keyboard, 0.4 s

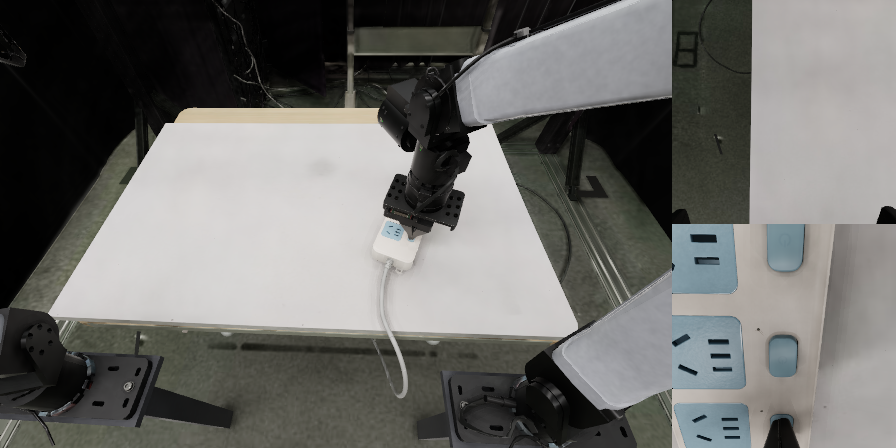R 116 419 285, -1 100 1, 91 1 -41, 0. L -393 149 336, 4 89 46, 100 -2 -5, 95. Camera 461, -2 81 59, 100 2 0

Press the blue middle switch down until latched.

R> d15 r19 w36
